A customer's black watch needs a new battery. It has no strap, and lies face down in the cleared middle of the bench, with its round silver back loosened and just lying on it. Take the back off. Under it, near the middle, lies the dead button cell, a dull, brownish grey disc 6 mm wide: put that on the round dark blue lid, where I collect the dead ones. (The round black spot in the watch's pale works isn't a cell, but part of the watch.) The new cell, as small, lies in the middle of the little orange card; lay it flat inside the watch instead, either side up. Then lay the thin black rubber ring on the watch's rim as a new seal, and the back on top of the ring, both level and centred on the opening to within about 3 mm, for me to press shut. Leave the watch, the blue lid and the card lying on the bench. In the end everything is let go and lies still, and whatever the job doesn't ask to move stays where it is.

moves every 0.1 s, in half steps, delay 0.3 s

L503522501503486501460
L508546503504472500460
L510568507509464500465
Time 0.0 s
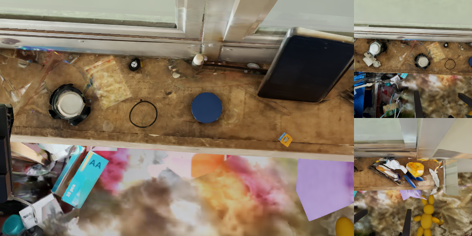C583 R598603255503589546600501493093 L458604264501589546600500498093

L508568518516460501486
L502560528520460504492
L501560535521460503500
L500560538521460503500
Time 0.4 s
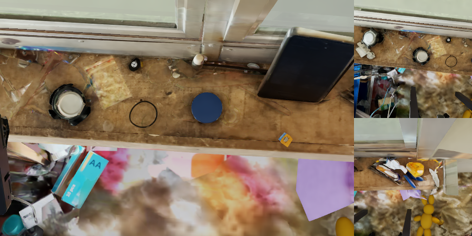C583 R598603255503589546600501493093 L461614262497591542600500507044

L499564536523460502500
L496536533521470503500
L496534535523468502500
L499538536523468502500
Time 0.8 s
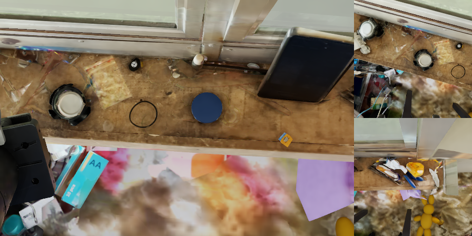C583 R598603255503589546600501493093 L463629263489590543597501523041

L504562531520466504500
L499544527517472503500
L497544532517470503500
L497550537519468502500
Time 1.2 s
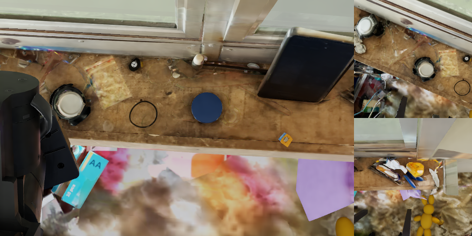C583 R598603255503589546600501493093 L464640265481587545593501537041

L501570535517466503500
L499552527514472502500
L498544529517470503500
L497536532519468502500
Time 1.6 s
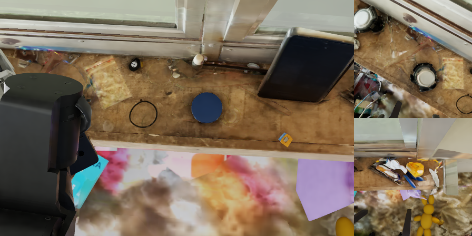C583 R598603255503589546600501493093 L465649267476586545589501546041

L498546529517468503500
L495540522512472503500
L494528520515474504500
L493520519515474504500
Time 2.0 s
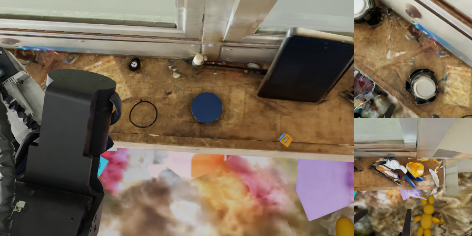C583 R598603255503589546600501493093 L466660270469585543581500558041

L494520516513476505500
L493520510509478505500
L493518508509480505500
L494512505507482506500
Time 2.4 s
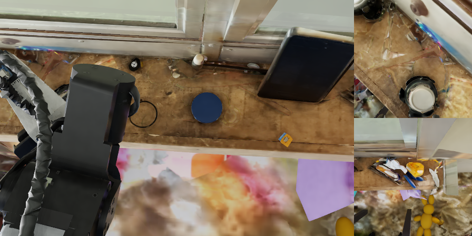C583 R598603255503589546600501493093 L466664272465583543575498566041

L494512505507486506500
L494514505504488505500
L494514505504490505500
L493510503503492505500
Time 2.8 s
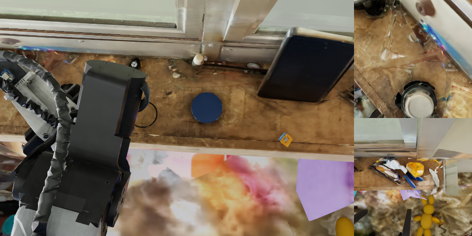C583 R598603255503589546600501493093 L466667273461582542570496572041

L494504501503494505500
L494500501503496505500
L493500499501496506500
L493500499501496506500
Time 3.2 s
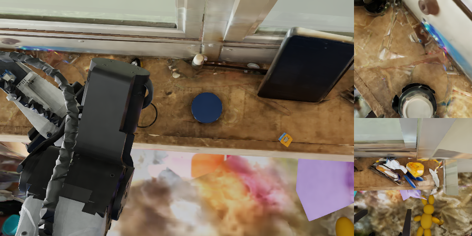C583 R598603255503589546600501493093 L466669274460582542567495574041

L495502498501498506500
hold
hold
hold
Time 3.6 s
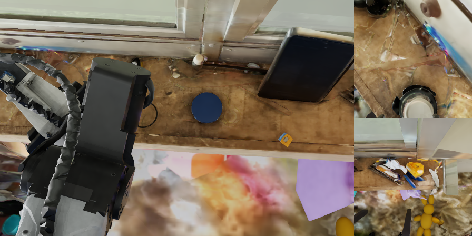C583 R598603255503589546600501493093 L465669274458581542566495575041

hold
hold
hold
hold
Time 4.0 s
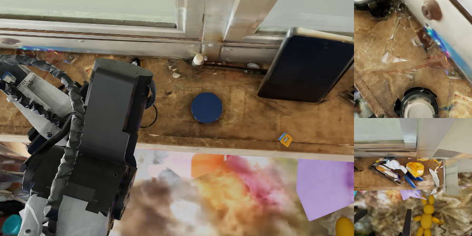C583 R598603255503589546600501493093 L465669274457580542566496575041

hold
L508504503499494498500
L513506505499490498500
L515506508501486497500
L512496512504486498500
L508496512504484498500
L503502507504482498500
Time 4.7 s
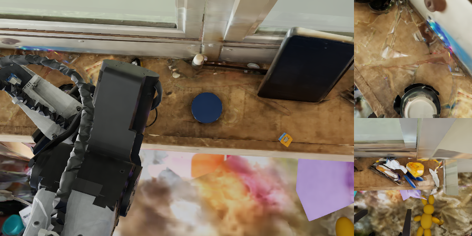C583 R598603255503589546600501493093 L466671274456581540565497576041

L503504505502484499500
L499498503502490499500
L500492504502494499500
L500488504
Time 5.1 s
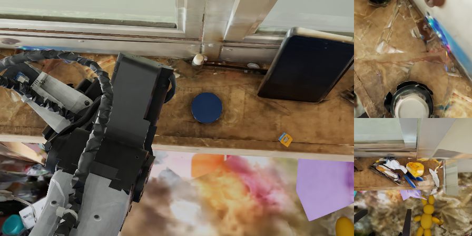C583 R598603255503589546600501493093 L468673275454581538559496581041

L500488504
L500488504
L500490504
L499492503
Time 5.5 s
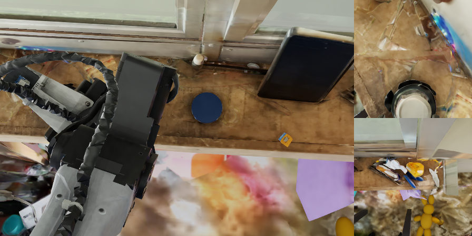C583 R598603255503589546600501493093 L468674275453581536557496582041

L499496503
L498496501
hold
hold
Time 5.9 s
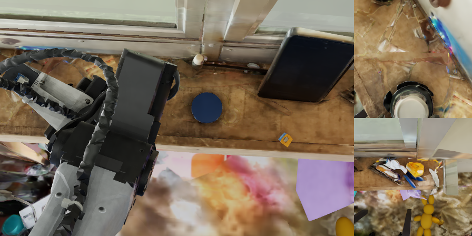C583 R598603255503589546600501493093 L468673275453581536556496583041

L501502506
L501506511504500498500
L501512511
L500518509
L498522505
L496528502
L496528495496500502500
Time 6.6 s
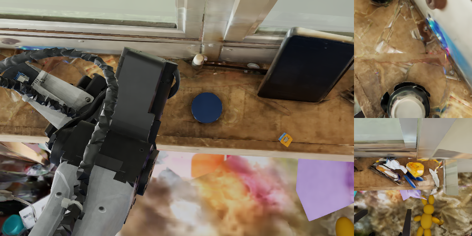C583 R598603255503589546600501493093 L468672276453580538556494582041

L493530490495500503500
L491528486493500503500
L492524488495500503500
L493520490
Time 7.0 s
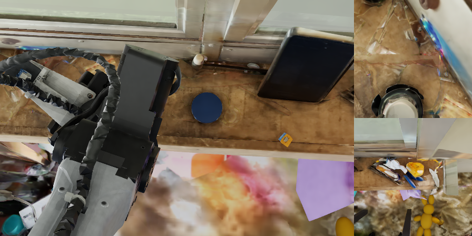C583 R598603255503589546600501493093 L469674278454580539556492582041

L493520490
L495520489
L492520488494500501500
L494516492
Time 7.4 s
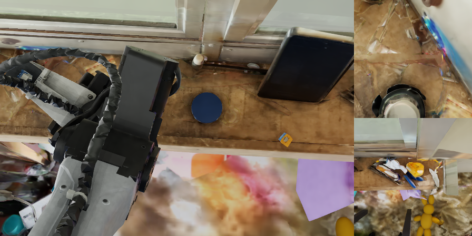C583 R598603255503589546600501493093 L469674277454580539556493582041

L496508495
L499504498
hold
L502504499
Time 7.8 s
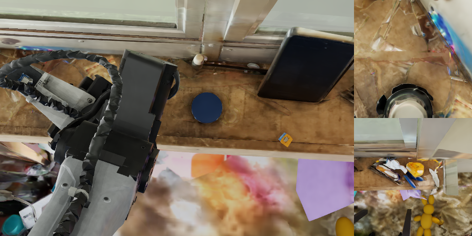C583 R598603255503589546600501493093 L468676276453580537556495583041

L502506499
L502504499
L500504500
hold
hold
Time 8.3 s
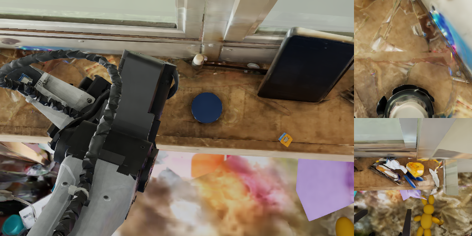C583 R598603255503589546600501493093 L468677276453580537556495583041

hold
L501504497
L501502497
L501502497
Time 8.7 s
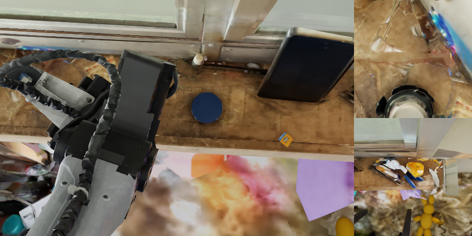C583 R598603255503589546600501493093 L468677276453580537556495583041

L501502497
L501502497
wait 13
L501502497500500500494
L501502497500500500494
L499502498500500500494
L500504496
L500504496
L500504496
L500504496
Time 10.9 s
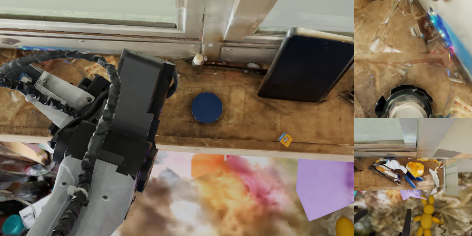C583 R598603255503589546600501493093 L468676277453580537556494583035

L500504496
L500504496
L500504496498500501493
L500504496498500501493
L500504496498500501495
L500504496
L500504496
L500498500498500501506
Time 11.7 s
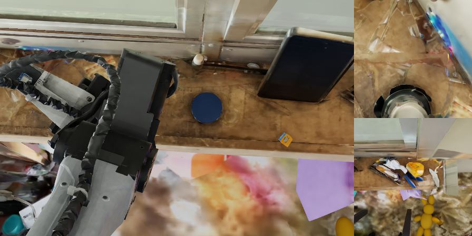C583 R598603255503589546600501493093 L468676277453580538556494583033

L501492506
L501492506
L501492506
L499494507
L499492507
L499492507
L499494507
L499494507
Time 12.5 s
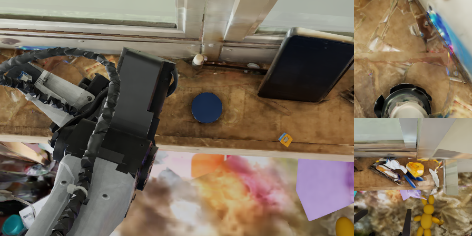C583 R598603255503589546600501493093 L468676277454581537556495583033

L499494507
L499494507
L499494507
L498494505
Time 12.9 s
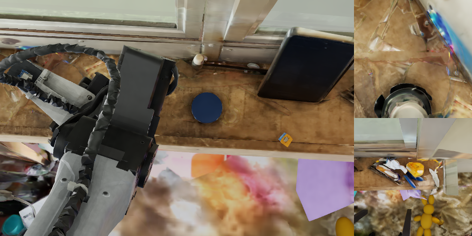C583 R598603255503589546600501493093 L468676277454581536556496582033

L498494505
L498494505
L498494505
L500494504
L500496504
L499496503
L499496503
L499496503
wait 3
L503476505
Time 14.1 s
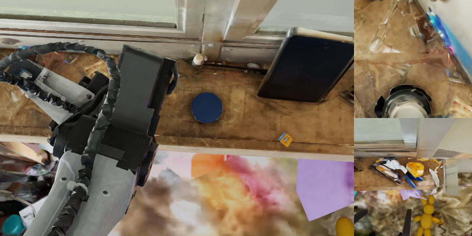C583 R598603255503589546600501493093 L468676277453581536556496583033

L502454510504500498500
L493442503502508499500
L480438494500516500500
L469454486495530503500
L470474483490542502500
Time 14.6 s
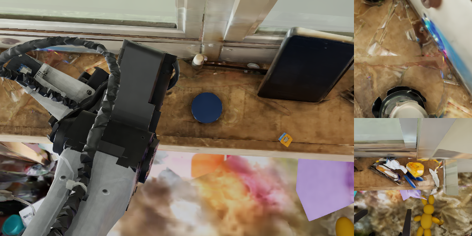C583 R598603255503589546600501493093 L468673278453580537556495582033

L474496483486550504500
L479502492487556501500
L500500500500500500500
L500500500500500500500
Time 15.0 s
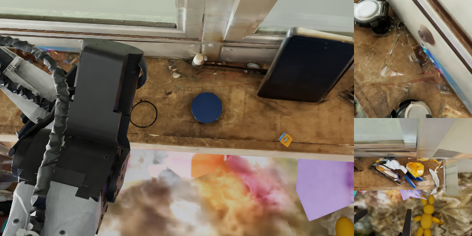C583 R598603255503589546600501493093 L462664278455579542564495576029

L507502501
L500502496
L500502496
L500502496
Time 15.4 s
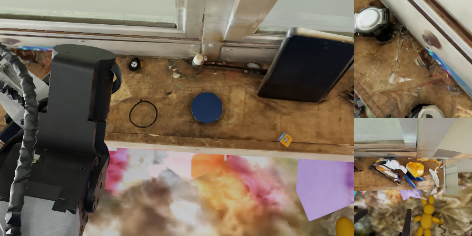C583 R598603255503589546600501493093 L459664277457579543570499571029

L510506498500488496514
L520510500502474495511
L530518503503466492505
L536524505503464492500
L529524500503466492500
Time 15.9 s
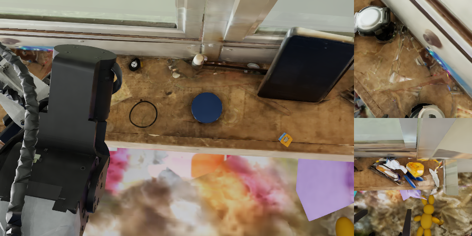C583 R598603255503589546600501493093 L459664277457580542568498573038

L518524496504468494500
L512522492504470494500
L510522493502472495500
L510522493502476495500
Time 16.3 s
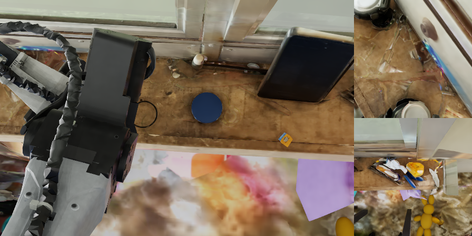C583 R598603255503589546600501493093 L464667279453580536555495583041

L510522493503478496500
L507522492501482497500
L506518493499486498500
L506512495499492498500
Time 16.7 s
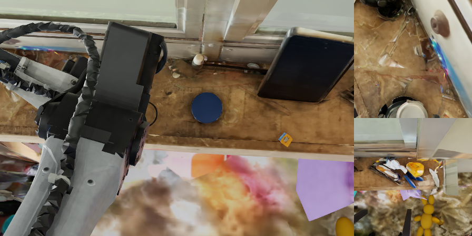C583 R598603255503589546600501493093 L465670279450581531545493589041

L506508495
L506506495
L506506495
L506506493
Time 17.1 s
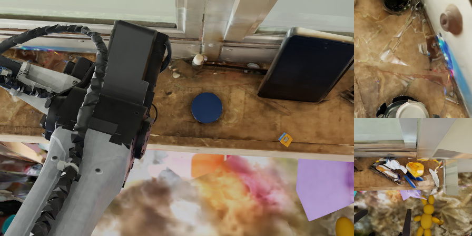C583 R598603255503589546600501493093 L465672279450581530540491591041

L505506496
L503504496
hold
hold
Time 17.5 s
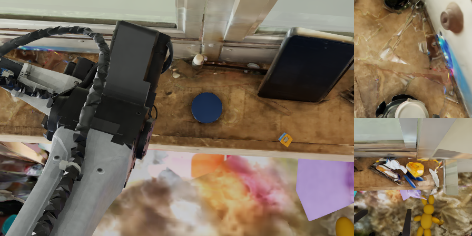C583 R598603255503589546600501493093 L466672279450581530539491592041

hold
hold
hold
L502504504
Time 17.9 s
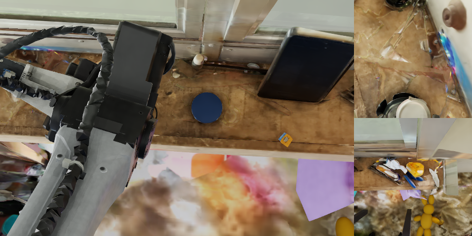C583 R598603255503589546600501493093 L466673278450581529539492592041

L503510507503500501500
L503510507
L503512505
L503512507
L503514505
L503516505
L501514502500500500500
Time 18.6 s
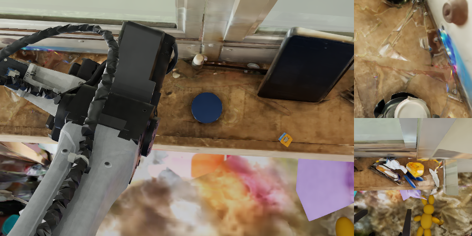C583 R598603255503589546600501493093 L466674279449581528539493592041

L499514498
L499510498
L499506498
L499506498
